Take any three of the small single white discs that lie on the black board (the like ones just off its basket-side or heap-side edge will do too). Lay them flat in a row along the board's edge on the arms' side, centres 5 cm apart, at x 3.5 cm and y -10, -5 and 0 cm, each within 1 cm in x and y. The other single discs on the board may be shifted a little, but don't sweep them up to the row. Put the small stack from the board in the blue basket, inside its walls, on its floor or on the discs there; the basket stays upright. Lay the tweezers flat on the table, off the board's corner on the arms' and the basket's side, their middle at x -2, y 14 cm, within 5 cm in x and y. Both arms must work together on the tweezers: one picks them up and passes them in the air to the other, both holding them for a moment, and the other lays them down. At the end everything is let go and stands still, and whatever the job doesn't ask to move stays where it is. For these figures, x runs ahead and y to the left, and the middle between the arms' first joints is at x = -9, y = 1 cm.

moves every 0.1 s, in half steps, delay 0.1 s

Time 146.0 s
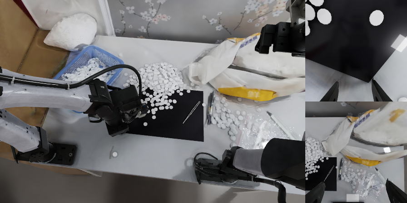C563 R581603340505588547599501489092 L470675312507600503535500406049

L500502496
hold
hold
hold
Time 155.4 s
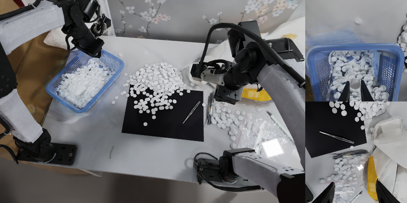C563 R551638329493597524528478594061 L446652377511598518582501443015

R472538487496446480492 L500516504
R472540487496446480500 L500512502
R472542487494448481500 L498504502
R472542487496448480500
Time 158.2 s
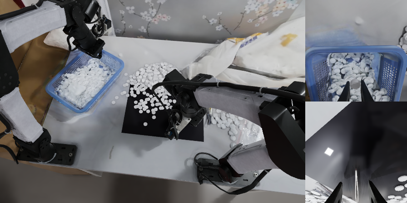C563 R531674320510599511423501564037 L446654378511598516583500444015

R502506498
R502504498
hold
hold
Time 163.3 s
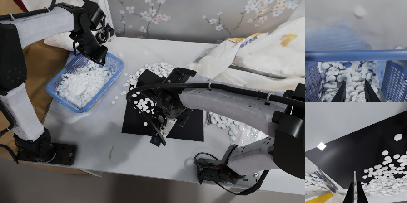C563 R514658314508599514412500547003 L446661377508599509583498445026

R451500480500494498498 L507400509511492495500
R449502482502492498498 L521422487510488497508
R443502477502490498498 L529436458502486500508
R428502472502484498498 L539436439498484500505
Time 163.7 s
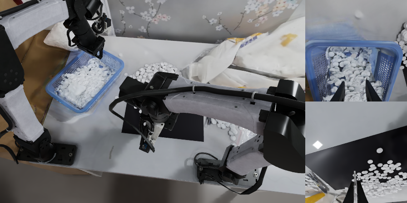C563 R504656310506599515408500539003 L447651374507599507585497448031

R428504470502484496498 L545442440502480500509
R428506472502484496498 L545452440502478500509
R430508472502486496498 L544464434500476502505
R451508482502492496498 L528472452500480502500
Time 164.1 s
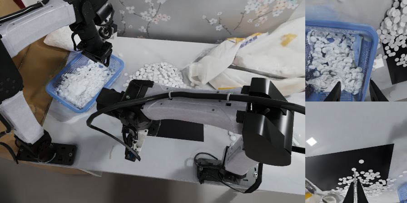C563 R491656305504599516404500528003 L454646362505600501588497453042

R458508483502492498498 L526478449500480502509
R456510483502490498498 L525482441496478502509
R447510478502488496498 L533484423494478503500
R462512484502490496498 L523484441496482502500
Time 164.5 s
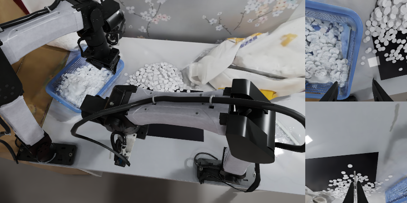C563 R483655302503599516403499522003 L460646353502600498592497460050

R468512488502492496498 L525486439494480501509
R471510489502492496498 L528486432492480501509
R466510486502490496498 L536486417490480503500
R476512487502492496498 L527486436494482501500
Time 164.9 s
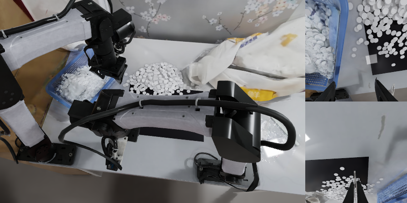C563 R477655300502599517402499518003 L465646343498600494594499466059

R489514493502494496498 L527488438494480499500
R496512497 L528488432492478501500
R498512498 L534488417488478501500
R498512498 L526488434490482501500
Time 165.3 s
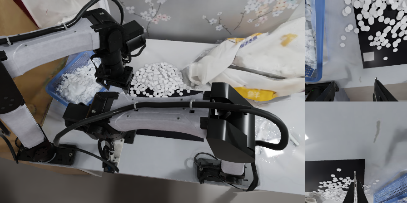C563 R475655299502599517401499516003 L471646333497599489596500473059

R498512498 L525500439490480501509
R498512498 L527512438490480501509
R498510498 L527518436490482503505
R500506500 L518528449492486503500
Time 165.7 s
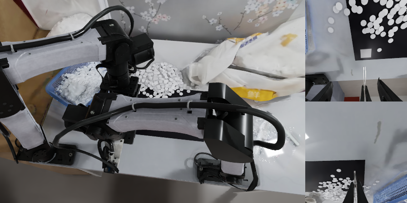C563 R475656299503599517401500515003 L475647323496599484598501480067

L510534467494490503500
L503536475496492502500
L502524482
L500520486
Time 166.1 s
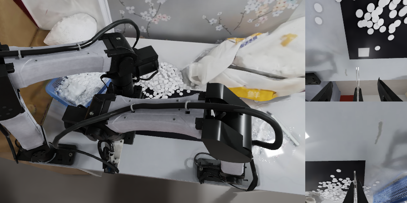C563 R475657299504598517401501515003 L477652318497598482599500484067

L501520488
L499522488
L499520488
L499518490
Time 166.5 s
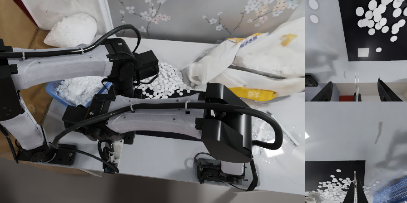C563 R475657299504598517401501515003 L477655317497598482599500485067

L499518490
L499518490
L499512490
L499508490
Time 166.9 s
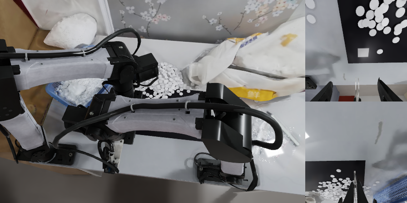C563 R475657299504598517401501515003 L477657317497598482599500485067

L499506492
L499506492
L501506492
L501506492
L499504494
L500504496
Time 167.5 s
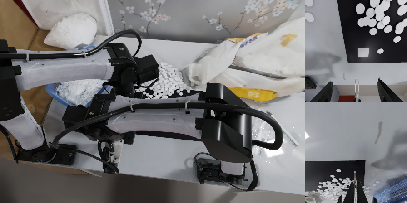C563 R475657299504598517401501515003 L477657316497598482599501485067

hold
hold
hold
hold
L500500500500500500460
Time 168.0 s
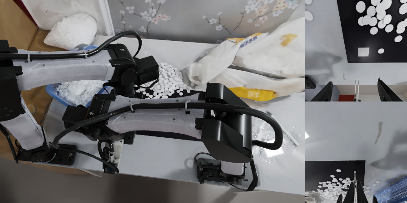C563 R475657299504598517401501515003 L477658316496598481599501485067

L500500500500500500460
L500500500500500500460
L500500500500500500472
L500500500500500500485
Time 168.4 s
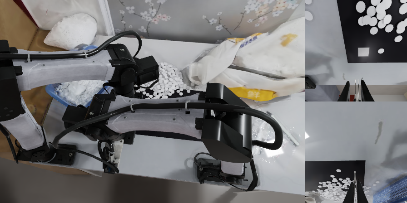C563 R475657299503598517401501515003 L477658316497598481599501485010

L498500500500500502495
L498500500500500500495
L498500502500500500495
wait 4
R500500500500502498536
R500500500500502498536
R500500500500500500521
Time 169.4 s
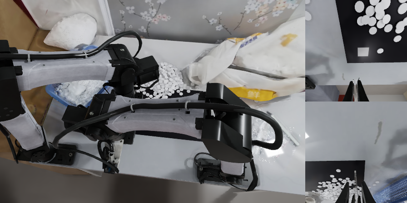C563 R475657299504598517401501515028 L477658315497598481599500485005

hold
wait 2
R511480491
R524462483
R551460476500504502500 L488502499
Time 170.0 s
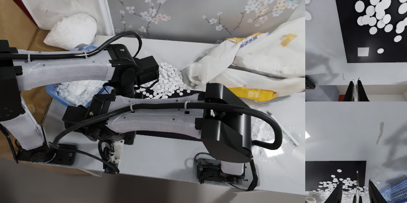C563 R476657298505598517401503514038 L477658315497598481599500485005

R567460474501508506500 L473506497
R576470477501510506500 L467504496
R577484487497522506500 L453502496502514496496
R580494494495534507500 L439502497503524492496
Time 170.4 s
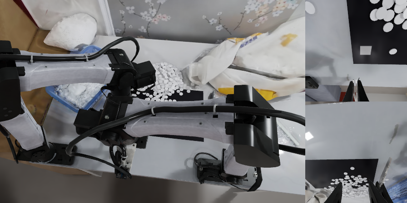C563 R486652295505598517401502517038 L472661314493597479599504485005

R558494499495532507500 L449500498503524492496
R556496511495538509500 L455512493503532492496
R563502519491544509500 L454526485503540492496
R552502516493536507500 L460520489503532496496
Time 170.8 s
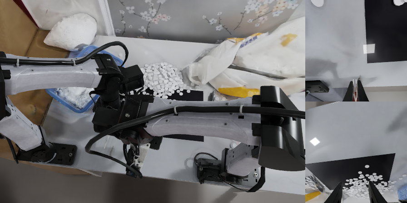C563 R497653296508598516405502532038 L463665311492597478596502473005

R549502520493538509500 L473520493503530496496
R554508528491542509500 L486524498505530493496
R561510535491546509500 L488526497503524496496
R552508530491542511500 L492520501503516496496
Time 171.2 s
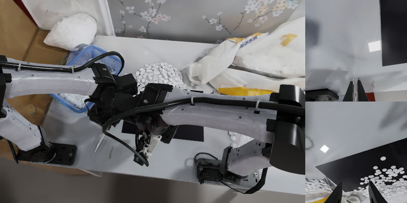C563 R507654301510599511414503552038 L458671309489597478592501460005

R539506521491534511500 L498514502503510496496
R524502511493522511500 L498508502504506498496
R517502508495518509500 L498506502
R517502506495518509500 L500504504
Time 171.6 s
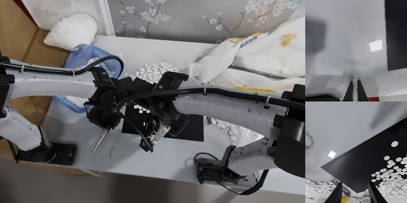C563 R513656306510599507424503565038 L457674309490597479590500457005

R519502508497518508500 L500504502
R517500506497516508500 L500504504
R515500506497514508500 L500504502
R513500506497514508500 L500506502
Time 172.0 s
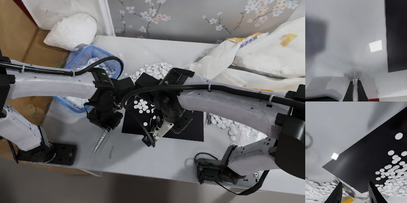C563 R516656308510599505429503571038 L457674309491597479590499457005

R513500505497514508500 L498506502
R511500505497514508500 L498506502
R506500501497510508500 L498504502
R502498498499506508500
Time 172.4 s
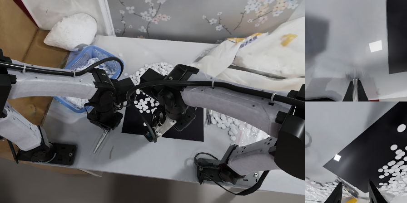C563 R519657310509599504434503575038 L457675309491597479590499457005

R499498494499504508500
R499498494499504508500
R500498496499504508500
R500498496499504506500
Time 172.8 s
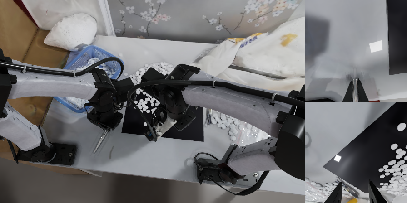C563 R519657310509600503434503575038 L457675309491597480590500456005

R500498496498504504500
hold
hold
hold
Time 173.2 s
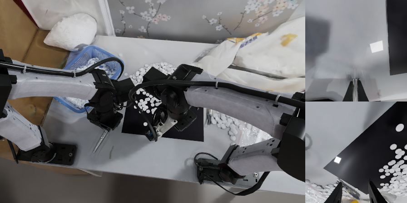C563 R519657310506600503435502576038 L457675309490598480590500455005

hold
hold
L500500500500500500536
L500500500500500500536
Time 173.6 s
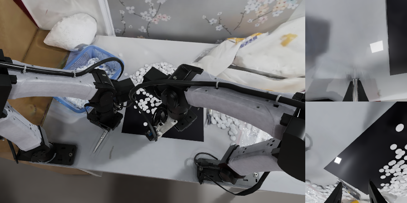C563 R519657309506600502436502577038 L457675309490598480590500455011

L500500500500500500522
hold
hold
hold
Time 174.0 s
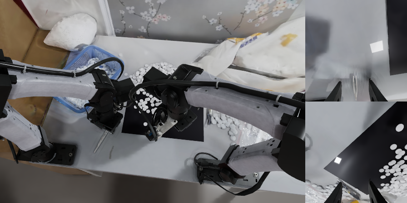C563 R519657309506600502436502577038 L457675309490598480590500455039

R499504512500516502500 L502486500
R499508524500532502500 L502474500
R500512532500544502492 L505448505503502496500
R496516535498550502492 L509422511509504491500
R494514533498548502500 L501408522518508482500
